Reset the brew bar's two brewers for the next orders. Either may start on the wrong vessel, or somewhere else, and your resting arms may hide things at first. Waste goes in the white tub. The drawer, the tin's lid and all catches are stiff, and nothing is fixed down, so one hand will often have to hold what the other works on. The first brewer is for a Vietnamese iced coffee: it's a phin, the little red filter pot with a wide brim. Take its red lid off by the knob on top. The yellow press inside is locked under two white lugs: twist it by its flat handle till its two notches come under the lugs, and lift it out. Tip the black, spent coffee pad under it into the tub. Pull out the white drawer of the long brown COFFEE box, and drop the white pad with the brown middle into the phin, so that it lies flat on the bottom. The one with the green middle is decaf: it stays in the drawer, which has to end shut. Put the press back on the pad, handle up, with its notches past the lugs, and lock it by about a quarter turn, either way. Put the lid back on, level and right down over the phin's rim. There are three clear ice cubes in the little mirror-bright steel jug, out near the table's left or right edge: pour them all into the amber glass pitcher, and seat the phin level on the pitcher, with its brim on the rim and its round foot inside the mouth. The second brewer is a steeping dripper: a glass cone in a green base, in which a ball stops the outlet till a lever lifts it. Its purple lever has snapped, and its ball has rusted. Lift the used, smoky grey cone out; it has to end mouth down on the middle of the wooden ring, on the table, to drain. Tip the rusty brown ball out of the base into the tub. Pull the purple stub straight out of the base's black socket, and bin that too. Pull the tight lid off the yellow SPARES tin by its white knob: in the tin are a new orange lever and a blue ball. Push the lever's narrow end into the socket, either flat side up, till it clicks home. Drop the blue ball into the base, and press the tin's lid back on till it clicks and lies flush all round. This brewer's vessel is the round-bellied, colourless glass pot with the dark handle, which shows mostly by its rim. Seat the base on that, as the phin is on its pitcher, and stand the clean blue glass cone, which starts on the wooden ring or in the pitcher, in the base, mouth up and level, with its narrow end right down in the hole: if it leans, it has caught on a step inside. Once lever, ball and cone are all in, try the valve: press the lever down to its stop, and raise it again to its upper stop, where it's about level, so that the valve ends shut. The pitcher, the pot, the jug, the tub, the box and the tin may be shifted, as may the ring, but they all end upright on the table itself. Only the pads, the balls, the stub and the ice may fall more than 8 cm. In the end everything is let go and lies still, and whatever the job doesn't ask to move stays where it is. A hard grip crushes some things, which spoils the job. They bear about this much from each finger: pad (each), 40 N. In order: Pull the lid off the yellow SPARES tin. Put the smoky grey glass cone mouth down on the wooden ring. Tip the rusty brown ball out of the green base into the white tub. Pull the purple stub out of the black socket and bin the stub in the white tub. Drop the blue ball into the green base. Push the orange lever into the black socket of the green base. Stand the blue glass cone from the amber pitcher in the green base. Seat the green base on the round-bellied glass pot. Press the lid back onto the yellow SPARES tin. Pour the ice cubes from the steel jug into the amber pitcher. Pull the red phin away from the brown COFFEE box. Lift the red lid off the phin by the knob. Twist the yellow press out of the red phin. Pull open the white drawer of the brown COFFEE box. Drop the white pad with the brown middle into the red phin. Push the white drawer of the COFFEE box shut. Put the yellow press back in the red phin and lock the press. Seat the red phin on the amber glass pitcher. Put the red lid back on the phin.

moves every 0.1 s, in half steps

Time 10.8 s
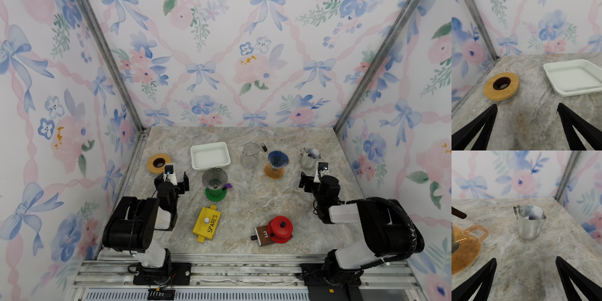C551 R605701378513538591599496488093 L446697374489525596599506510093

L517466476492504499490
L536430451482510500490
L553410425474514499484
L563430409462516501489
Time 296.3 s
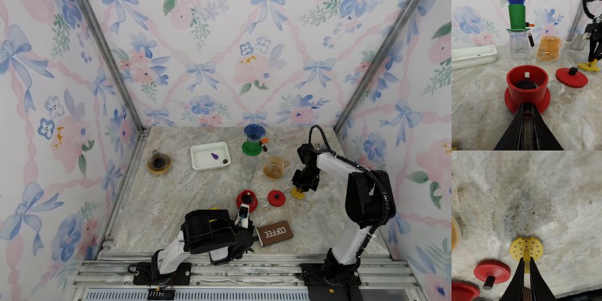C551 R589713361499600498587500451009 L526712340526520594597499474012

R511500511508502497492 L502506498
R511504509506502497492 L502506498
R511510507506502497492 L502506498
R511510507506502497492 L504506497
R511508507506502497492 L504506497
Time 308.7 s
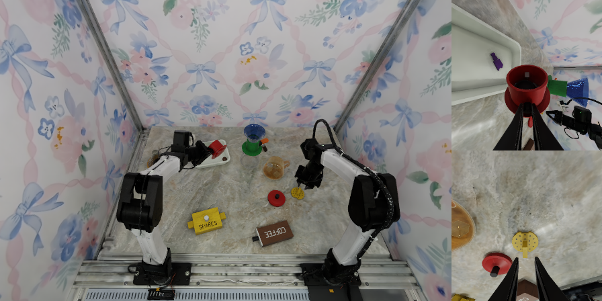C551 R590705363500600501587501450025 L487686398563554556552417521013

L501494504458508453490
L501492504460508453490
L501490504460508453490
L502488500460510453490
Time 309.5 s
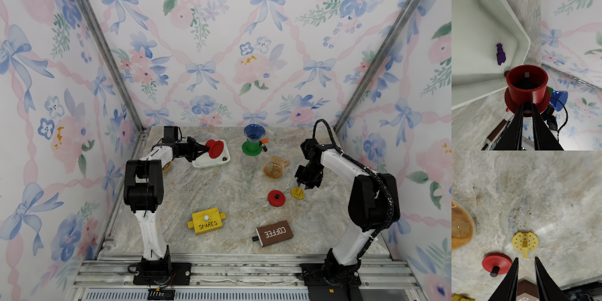C551 R590705363500600501587501450025 L482690405581543540521416550013

L503488494460508457490
L503486492465508460490
L505482491467508462490
L503482494467510462490
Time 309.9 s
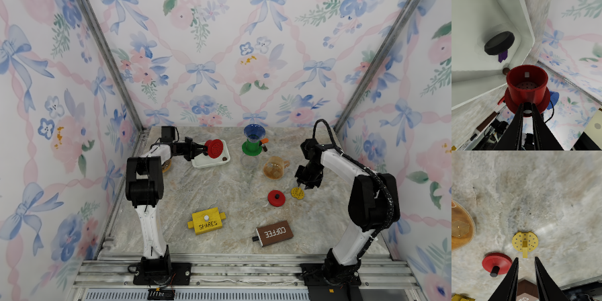C551 R590705363500600501587501450025 L480691406586536535509421561013

L501484494467510462490
L503484490472508467490
L506484485477508475490
L508480483483508480490
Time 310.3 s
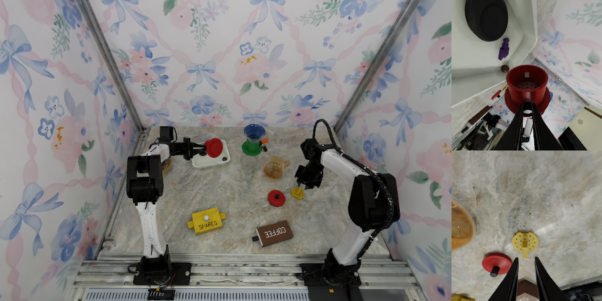C551 R590705363500600501587501450025 L479691407589531532502426567013

L510482485488508483490
L508482487490508485490
L508484487490508487490
L507486489492508489490
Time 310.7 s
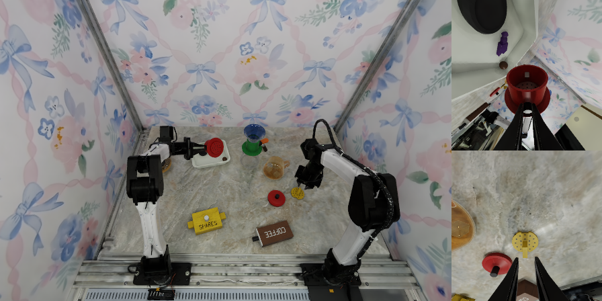C551 R590705363500600501587501450025 L480690407591529530500427569013

L505490489493506491490
L503496492493504495490
L501502494
hold
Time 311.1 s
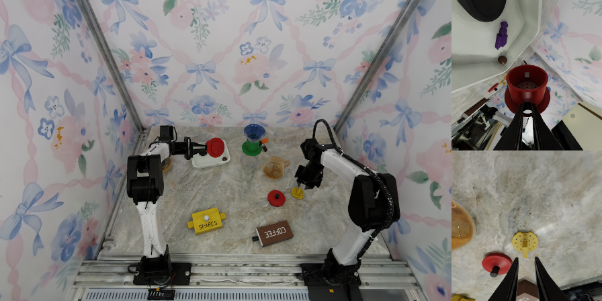C551 R590705363500600501587501450025 L481689405593526527500430571013

hold
hold
hold
hold
L505488495514498512490
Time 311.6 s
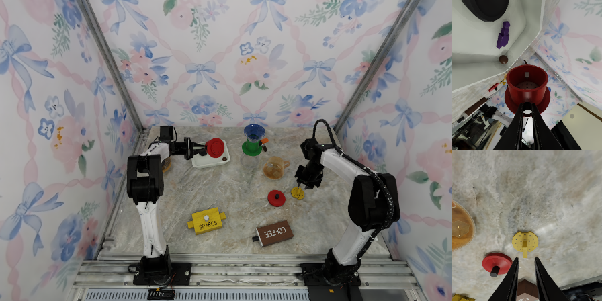C551 R590705363500600501587501450025 L480689405593527526500430572013

L513476490525498523490
L518470484535498534490
L519460477542496541490
L525458475548498544490
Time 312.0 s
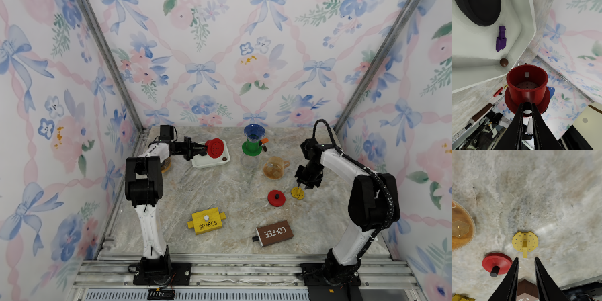C551 R590705363500600501587501450025 L481687403589534531507423563013

L527464476548498546490
L524478481549496548490
L518484486549496548490
L517482488551494548490
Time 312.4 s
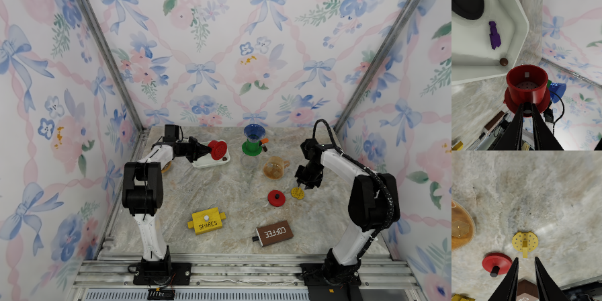C551 R590705363500600501587501450025 L486685399582544536523416550013

L515476490555494549490
L515470492557494549490
L513466494559496549490
L512466498561494549490
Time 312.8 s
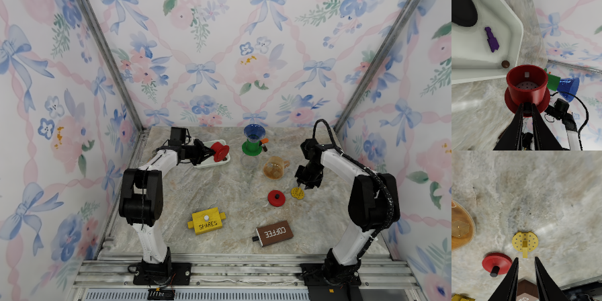C551 R590705363500600501587501450025 L490684395573552543541415534013

L510470499561494547490
L508474501561492547490
L506474503561492547490
L505470505563492546490
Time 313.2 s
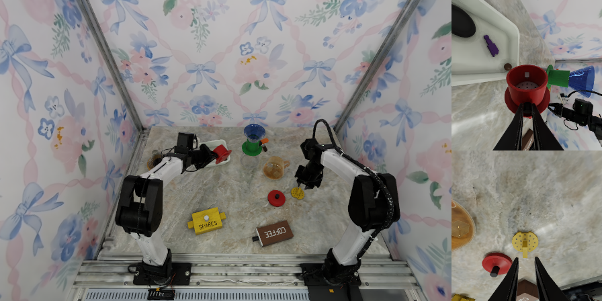C551 R590705363500600501587501450025 L493686391564557552558420518013

L505468505564492546490
L509466495566492546490
L516464484566492546490
L524464469564490542490
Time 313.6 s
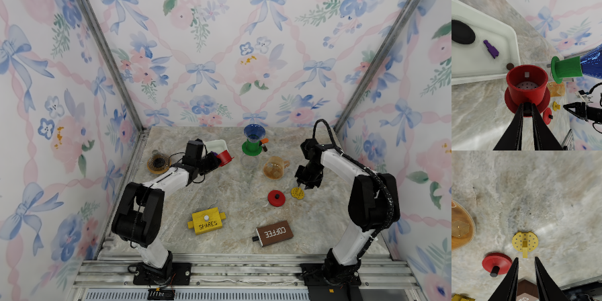C551 R590705363500600501587501450025 L497689384554559560573432501013

L527460462563490536490
L520458469558488529490
L516460472558486527490
L518462471558484525490
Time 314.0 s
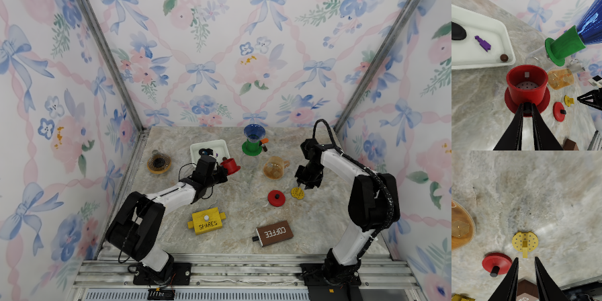C551 R590705363500600501587501450025 L505693374547557567583445488013

L518464467555484523490
L520466465555484521490
L518464465557482521490
L514462468557480519490
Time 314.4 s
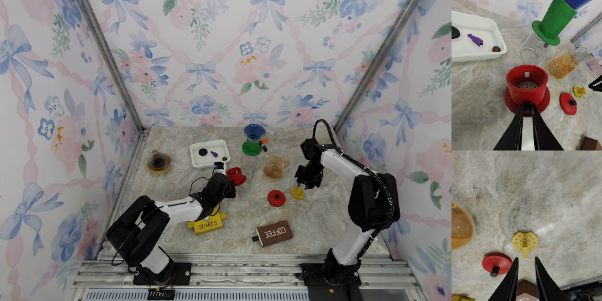C551 R590705363500600501587501450025 L512697363542553574589460478013

L516466466555480517490
L514472466554478515490
L511482464550478516490
L509492459549478518490
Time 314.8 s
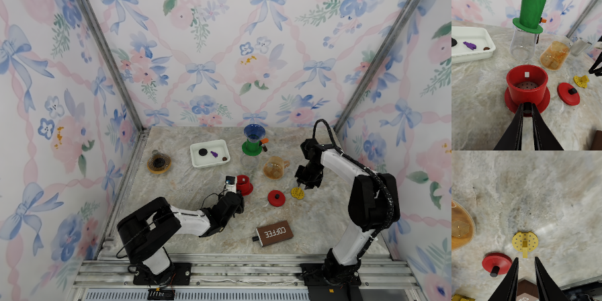C551 R590705363500600501587501450025 L519701353538545581592476469013

L507490459548478516490
L502484466546476512490
L500486466544476510490
L498486468543476506490
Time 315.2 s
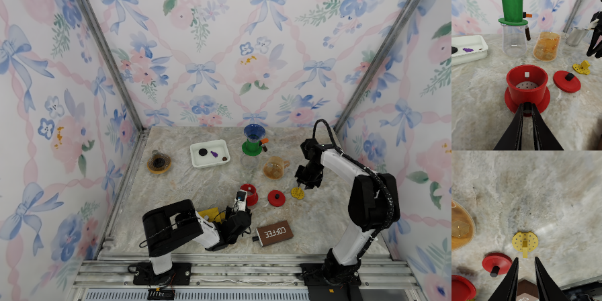C551 R590705363500600501587501450025 L526706344535537586593492465013

L487480479536476501490
L482484486530476500490
L479482493528476496490
L477484495524478495490
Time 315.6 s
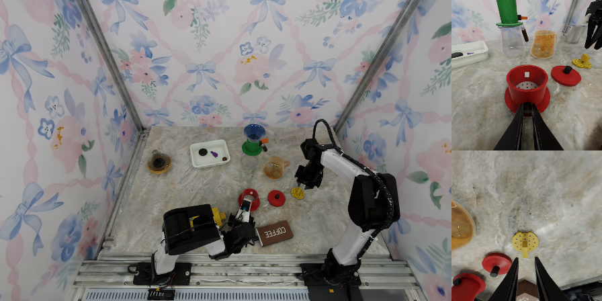C551 R590705363500600501587501450025 L528710340532530590594500467013

L479490497519480493490
L480490501515482494490
L478496503513484494490
L478494503512484496490
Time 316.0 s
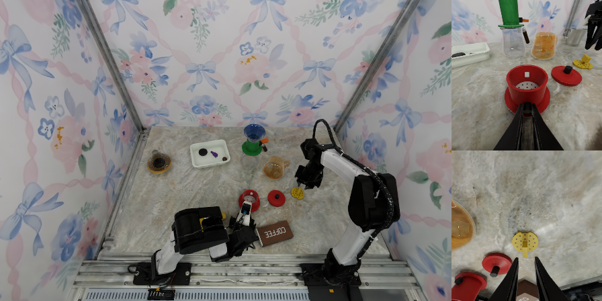C551 R590705363500600501587501450025 L528711340531526592595499469013

L476498501510486499490
L476504499508486501490
L476508499508488501490
L476512499506488503490
